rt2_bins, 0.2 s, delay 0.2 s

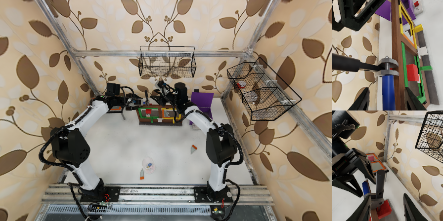R 482 23 298, 44 89 -12, 89 -43 13, 46. L 470 112 234, 40 -75 -52, -77 3 -64, 48. Camera -55 -54 801, 63 0 -78, 0 -100 0

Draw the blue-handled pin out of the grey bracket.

0 128 128 128 128 128 128 135 128 128 128 128 128 128 130
